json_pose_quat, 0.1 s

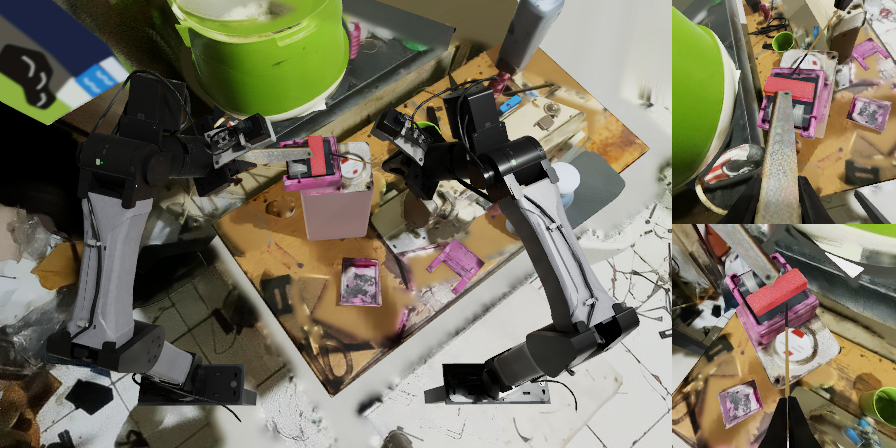R 327 -74 321, 30 67 -68, 91 -42 0, 2. L 315 157 372, 40 -55 -73, -91 -32 -26, 27. Camera -68 18 1051, 37 0 -93, 0 -100 0
{"right": {"position": [0.327, -0.074, 0.321], "rotation": [0.217, -0.772, -0.496, -0.334], "gripper": 0.002}, "left": {"position": [0.315, 0.157, 0.372], "rotation": [0.101, 0.732, -0.574, 0.353], "gripper": 0.027}}

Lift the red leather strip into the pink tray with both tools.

{"right": {"rotation": [0.217, -0.771, -0.496, -0.334], "gripper": 0.000}, "left": {"position": [0.313, 0.167, 0.367], "rotation": [0.097, 0.747, -0.564, 0.340], "gripper": 0.001}}
